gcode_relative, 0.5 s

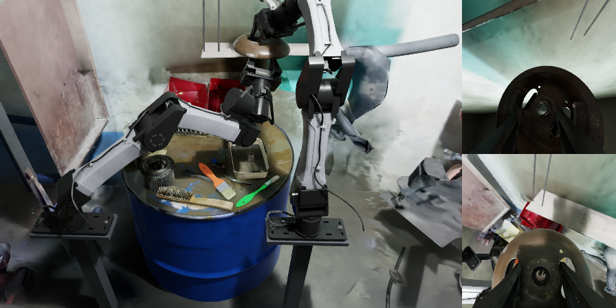R 380 -186 391, 50 51 -70, 60 -79 -15, 58. L 358 -190 341, 84 -7 55, -9 96 25, 55. Camera -614 -133 790, 77 3 -64, 3 -100 0

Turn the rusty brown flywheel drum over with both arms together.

T1 G91 G1 X0.1 Y-0.1 Z0.1 A-0.4 B-0.1 C-0.1 S40.0
T2 G91 G1 X8.3 Y-1.8 Z10.8 A-6.1 B-2.1 C0.8 S47.8
